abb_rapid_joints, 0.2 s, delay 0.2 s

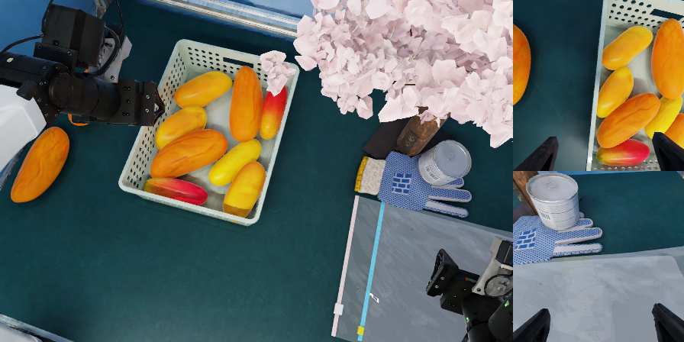R joints -1 86 26 24 -2 0, 371 -309 59, 81 1 -59, 1 -100 -1, 92. L joints 4 102 87 -50 6 -10, 429 314 157, 43 -8 -90, 18 -97 17, 89. Camera 161 6 762, 35 11 -93, 31 -95 0
T_ROB_R: MoveAbsJ [-1.1,85.6,25.6,24.5,-2.2,-0.2], vmax, fine, tool0;
T_ROB_R: g_MoveTo 91.7;
T_ROB_L: MoveAbsJ [3.5,102.3,86.8,-49.8,6.4,-10.1], vmax, fine, tool0;
T_ROB_L: g_MoveTo 89.2;

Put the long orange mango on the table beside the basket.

T_ROB_R: g_MoveTo 91.8;
T_ROB_L: MoveAbsJ [-3.5,110.7,97.0,-52.3,6.4,-21.4], vmax, fine, tool0;
T_ROB_L: g_MoveTo 89.9;
